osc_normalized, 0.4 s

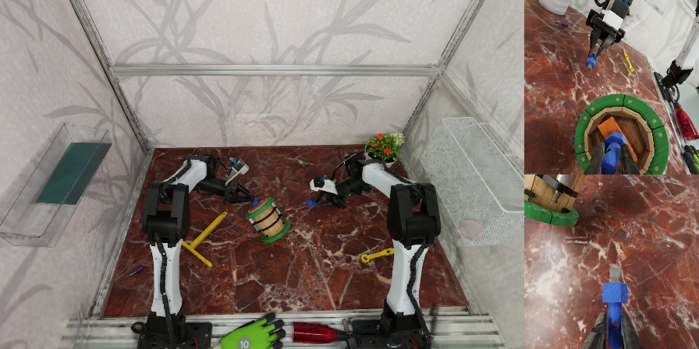R 413 -151 59, -1 71 -71, 100 1 -1, 12. L 390 93 131, -17 -93 -31, -85 -3 53, 14. Camera -124 66 885, 63 -1 -78, -1 -100 1

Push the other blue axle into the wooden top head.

[0.000, 0.000, 0.000, 0.000, 0.000, 0.000, 1.00, 0.003, 0.010, -0.007, -0.162, -0.079, 0.028, 1.00]
